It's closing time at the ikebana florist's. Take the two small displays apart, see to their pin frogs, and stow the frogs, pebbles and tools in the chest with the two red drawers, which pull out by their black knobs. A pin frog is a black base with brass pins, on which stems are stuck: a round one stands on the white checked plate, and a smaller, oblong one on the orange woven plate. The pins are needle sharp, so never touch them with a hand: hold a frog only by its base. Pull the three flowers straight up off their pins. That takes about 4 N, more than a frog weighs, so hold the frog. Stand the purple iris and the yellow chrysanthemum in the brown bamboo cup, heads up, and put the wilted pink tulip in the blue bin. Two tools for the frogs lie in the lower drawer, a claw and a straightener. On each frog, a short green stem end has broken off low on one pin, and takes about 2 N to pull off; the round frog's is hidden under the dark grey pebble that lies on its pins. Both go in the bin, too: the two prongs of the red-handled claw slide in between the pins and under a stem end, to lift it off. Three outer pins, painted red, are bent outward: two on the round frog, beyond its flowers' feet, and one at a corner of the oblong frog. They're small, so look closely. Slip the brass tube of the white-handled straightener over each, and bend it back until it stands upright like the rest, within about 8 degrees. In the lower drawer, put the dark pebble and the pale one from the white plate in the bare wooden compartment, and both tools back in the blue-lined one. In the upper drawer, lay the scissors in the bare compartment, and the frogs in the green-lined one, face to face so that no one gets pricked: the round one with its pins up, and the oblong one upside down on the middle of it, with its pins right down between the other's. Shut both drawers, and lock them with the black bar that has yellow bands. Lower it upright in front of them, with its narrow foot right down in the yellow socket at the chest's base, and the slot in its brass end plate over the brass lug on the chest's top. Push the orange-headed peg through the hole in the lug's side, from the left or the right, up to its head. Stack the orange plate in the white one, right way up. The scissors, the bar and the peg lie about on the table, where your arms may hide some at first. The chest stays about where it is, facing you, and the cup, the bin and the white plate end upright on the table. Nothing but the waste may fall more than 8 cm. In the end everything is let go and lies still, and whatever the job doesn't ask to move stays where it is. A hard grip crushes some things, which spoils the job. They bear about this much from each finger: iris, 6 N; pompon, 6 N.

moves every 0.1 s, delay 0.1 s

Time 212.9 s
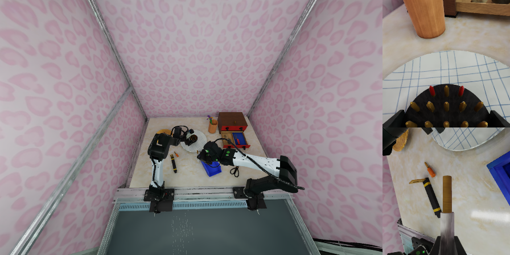C550 R512684333441574532574566485012 L507710393582544536537506407076

L503513500494502497490
L502511497495502497490
L502509496496503497490
L501509496497503497490
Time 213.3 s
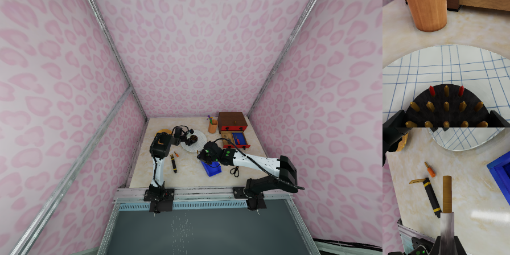C550 R512684333441574532574566485012 L508714394582546535538502408076

L501510496498503497490
L502510496498503497490
L502507496498503497490
L501504496499503497490
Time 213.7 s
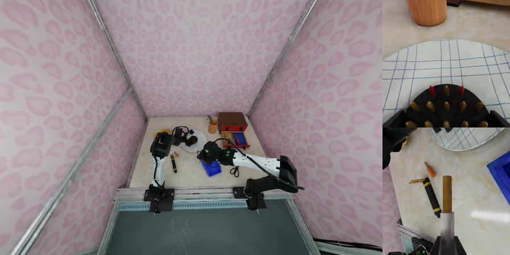C550 R512684333441574532574566485012 L508717394582546534538500408076

L501502496499503497490
L501501496499503497490
L502502496499503497490
L502502496499503497490
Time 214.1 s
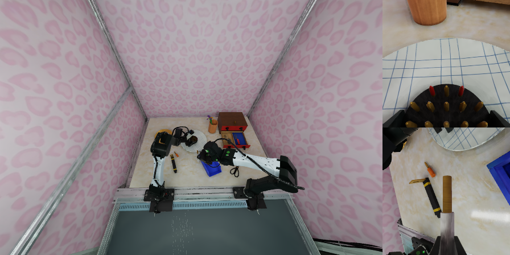C550 R512684333441574532574566485012 L508717394582546534538500407076

L501502496499503498490
L500501497
hold
hold
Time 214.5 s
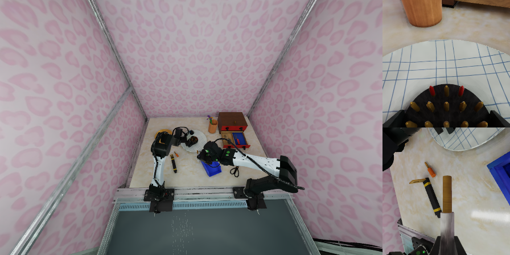C550 R512684333441574532574566485012 L509717393584544531535499407076

L498501500
L498502500
L499501500
hold
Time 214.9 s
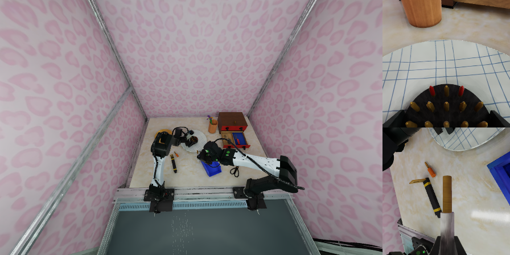C550 R512684333441574532574566485012 L508717393584544531535499406076

hold
L500501500499500500519
L500501500499500500519
L500501500499500500513
L498504498
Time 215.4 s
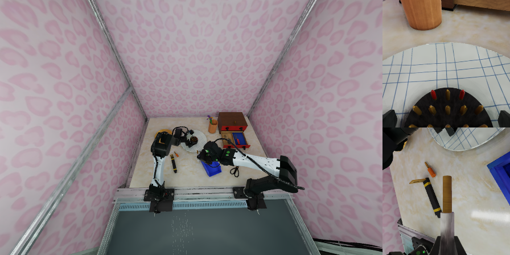C550 R512684333441574532574566485012 L509716393585543531535499406093

L491501493497500502500
L483496489497500502500
L476490485496500502500
L473481482497501502500
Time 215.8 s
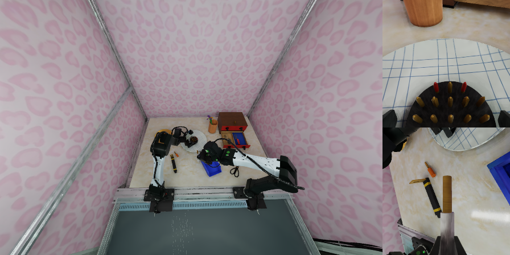C550 R512684333441574532574566485012 L506717393584545531535498406093

L468475485498499501500
L464476487498497502500
L463483486496496502500
L462489488495494503476
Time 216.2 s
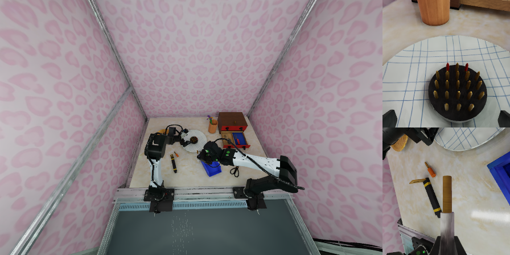C550 R512684333441574532574566485012 L495710392582545534539499408093

L461491488495493503476
L459491489495493503487
L470493489496495502500
L471494490496495502500
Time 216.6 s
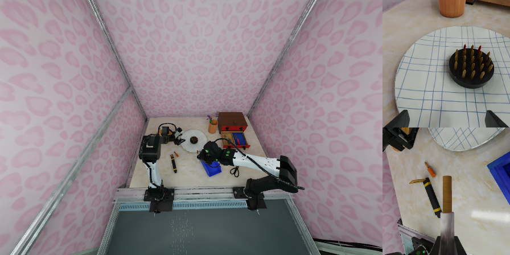C550 R512684333441574532574566485012 L481706392578548540547498412069

L469496490496494502500
L462495491496493502500
L470495491497494501500
L471496491497494502500
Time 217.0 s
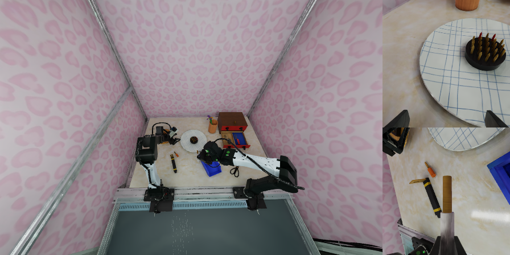C550 R512684333441574532574566485012 L469705392573550546554498416069

L470496491497494502500
L464496492497493502500
L470496493497494502500
L470495494498494502500
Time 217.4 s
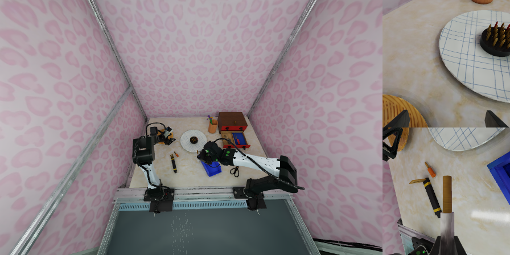C550 R512684333441574532574566485012 L458705392568552551561497421069

L469494497498494502500
L462493499499492503500
L468493500499493503500
L469497499499494502500
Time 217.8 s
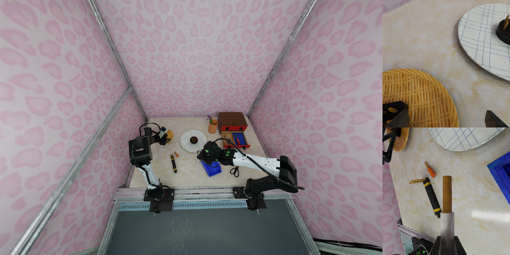C550 R512684333441574532574566485012 L446705392563553556567498426069

L470500499498494502500
L467502499497493503500
L475505498496494502500
L481510497495495501500
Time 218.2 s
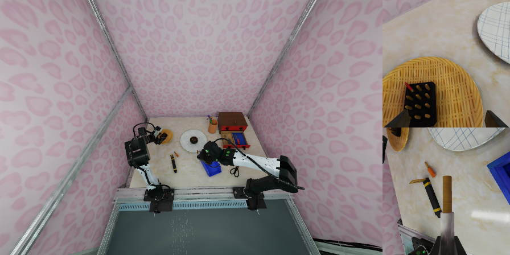C550 R512684333441574532574566485012 L435702393558553562572501431069

L484513496495496501500
L482512497495495501500
L483510497495495501500
L486509498496496501500
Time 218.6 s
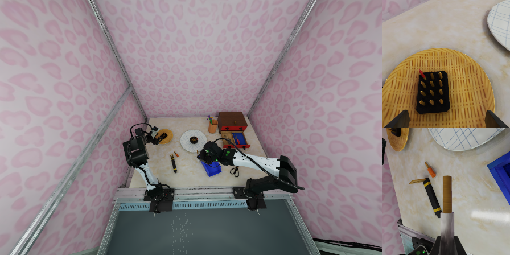C550 R512684333441574532574566485012 L430704393555554564575501434069

L489509498496497501500
L489510497495497501500
L490509497495497501500
L490508497495496501500
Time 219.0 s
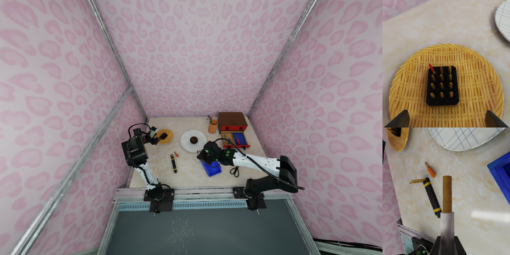C550 R512684333441574532574566485012 L426704394554554565577501436069

L492509497495497501500
L494509496495497501500
L496509496495498501500
L498508496495498501500
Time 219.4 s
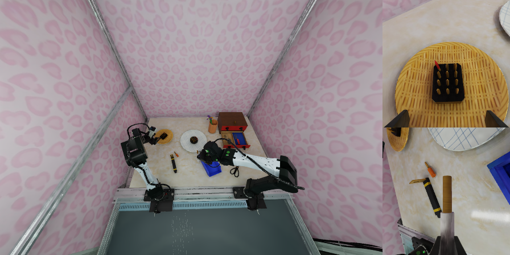C550 R512684333441574532574566485012 L424704394552554566578501437069

L498508496495498501500
L498508496496498501500
L498508496496498500500
L499507496496499500500
L500506497497499500500
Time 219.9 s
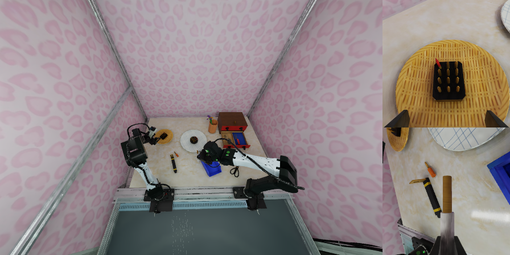C550 R512684333441574532574566485012 L424705394552556565578501437069

L500505498
L500502499
hold
hold
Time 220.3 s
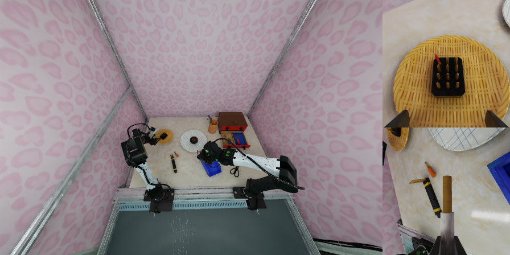C550 R512684333441574532574566485012 L424706393551557564579500438069

L503503507501499500500
L504506514502498501500
L509513519
L513516521
L514514519
L511511516
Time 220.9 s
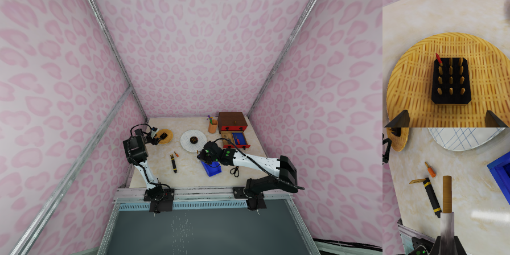C550 R512684333441574532574566485012 L426712397550558565579500439069

L508508514503499500500
L507507512
L507506509
L507504508502500500500
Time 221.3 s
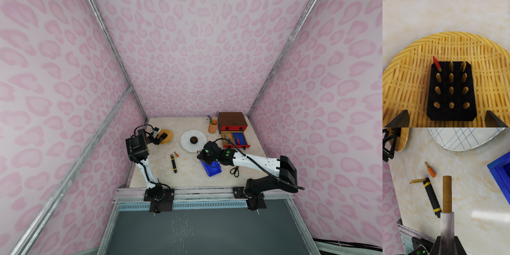C550 R512684333441574532574566485012 L428716400550558565580499440069

L507504507501501500500
L508505506
L508506506
L507502507
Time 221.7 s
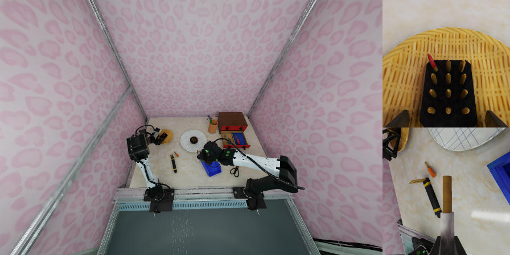C550 R512684333441574532574566485012 L429718400550558564580498439069

L505499507
L504498506
L503498505
L503498504
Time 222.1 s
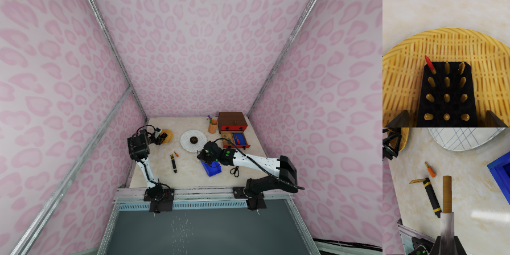C550 R512684333441574532574566485012 L430719401550558564579498439069

L503498505
L503498504
L502498503501500500467
L501499502501500500467
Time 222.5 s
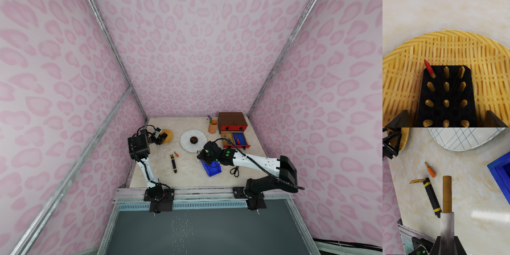C550 R512684333441574532574566485012 L431719402550558565579499439061

L500499501500500500483
L500499500500500500489
L500499500500500500489
L500499500500500500489
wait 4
R505500495493498502490 L499492501
R510499490486496504490 L499485502501500500490
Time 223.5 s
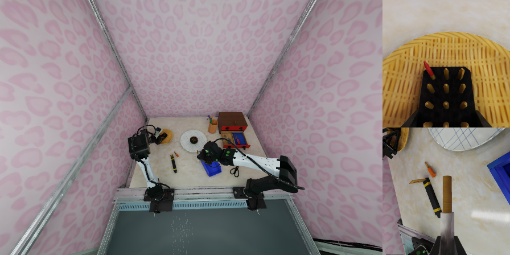C550 R512684333440574532574566485012 L431719402550557565579499439048

R517494490481496507490 L507472503507502502490
R525489493478497508490 L515460504513504503490
R522486493482498508490 L517457504515505503490
R518486493483497508490 L526454501518507504490
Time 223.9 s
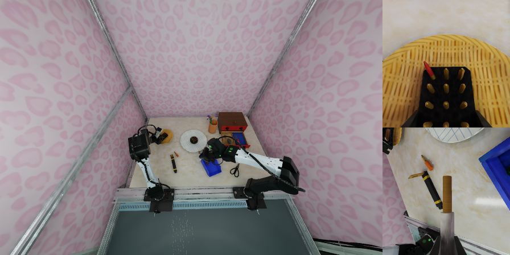C550 R517683333436574520570567475012 L433717401550557565579501438048

R515486493483497508490 L531457498520508504490
R516485497483498508490 L539459492521509503490
R513487496487498506490 L530464496518507503490
R511488496486498506490 L529462498520507503490
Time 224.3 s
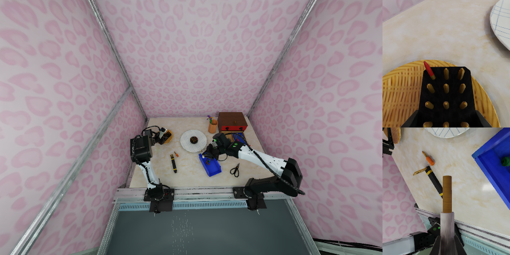C550 R521680335430571511564568465012 L443711398554552567574510433048

R511489498485498506490 L531460499522508503490
R513488504484499507490 L536459495524509503490
R510493500486498505490 L528462498521507503490
R508495499485497505490 L529462499522507503490
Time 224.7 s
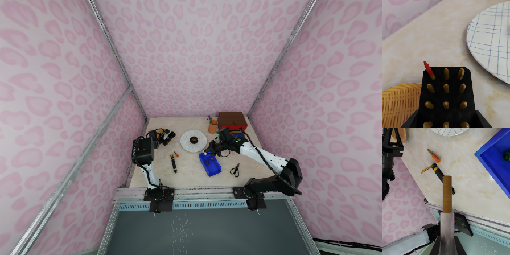C550 R524675339426567505559568457012 L454707395558545568568519429048

R508493499484497506490 L530461498523507503490
R510490505482498507490 L536461494524507504490
R508493500486498506490 L528464497521506503490
R506493500484498506490 L527463498522506503490
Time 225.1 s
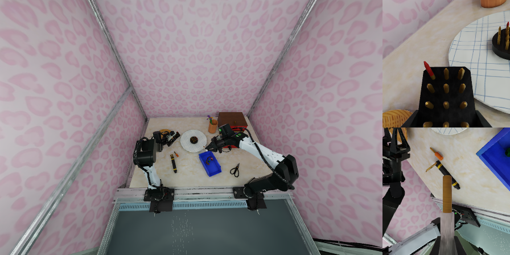C550 R526673343422563498555566448012 L465704392563539568561529426048

R506491501483498507490 L529464498523506503490
R506488509481499508490 L534464493525506503490
R506488510480499509490 L542464491526508503490
R505488507478499509490 L541463491528508503490
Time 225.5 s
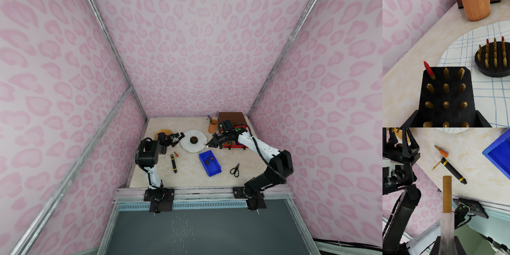C550 R527670349419558493550562440012 L476702389567533567555539426048

R504488506477499509490 L538462494529507503490
R502487509477499510490 L538466493528507503490
R500486513478499510490 L538471492526507503490
R499485515478500510490 L538478490524508503490
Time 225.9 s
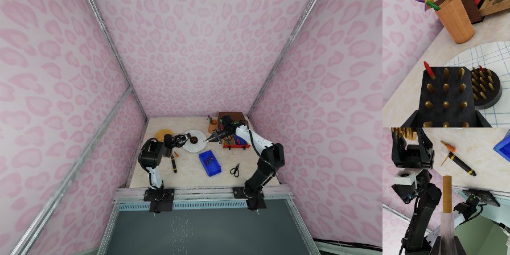C550 R527667356415551486545556430012 L491697385573523564545553428048

R498486515479500510490 L538486489521508502490
R498487514480500509490 L537490488519507502490
R498488512481500508490 L534489489518507501490
R499490507483500507490 L525486493516505500490
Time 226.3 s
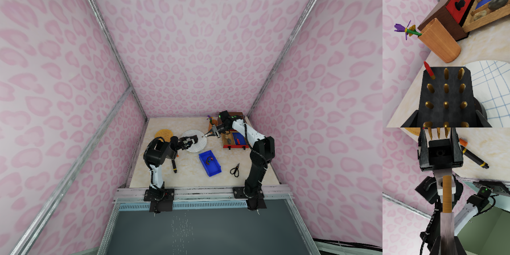C550 R525663366412543481541551425012 L505698380580519557535563430048

R499495506485500506490 L512483499514502499490
R499498506487501506490 L503481504512499499490
R499500509488501505490 L499480506511498498490
R500500506489501505490 L499480505510499498490
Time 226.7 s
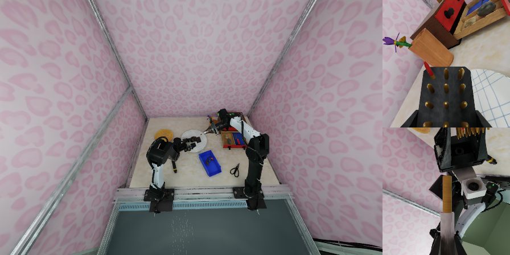C550 R523663370410539479539549422012 L509699378582518555531566432048

R500501503490500504490 L500480505510499498490
R501503498491500503490 L500481504510499498490
R500504498491500503490 L500482504509499498490
R500506497491500503490 L500485503507500498490
